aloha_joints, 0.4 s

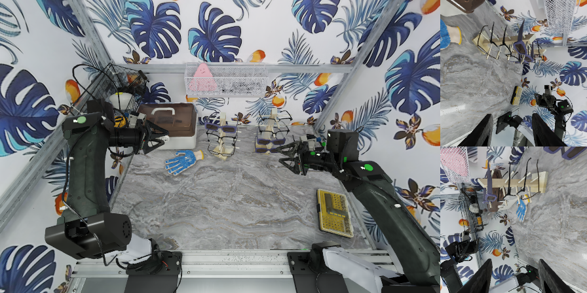R joints 7 65 66 -38 -41 61, 301 -160 303, 52 72 -47, -25 -39 -88, 55. L joints 17 90 105 -82 57 -21, 337 257 356, 44 -74 -51, 17 -49 86, 47. Camera -53 61 794, 62 0 -78, 0 -100 0
[0.294, 1.578, 1.839, -1.432, 0.994, -0.360, 0.51, 0.114, 1.135, 1.145, -0.665, -0.714, 1.071, 0.59]

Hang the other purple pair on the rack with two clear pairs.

done
